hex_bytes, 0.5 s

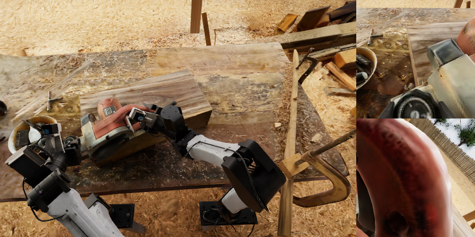R -143 620 434, -74 20 64, 45 -57 69, 51. L -373 604 296, -14 48 86, 99 3 14, 51. Camera 826, -1 84 54, 100 1 0

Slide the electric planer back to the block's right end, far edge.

7CA8DF84B8B08A97C5E2F7F48CE7D08F9815773877
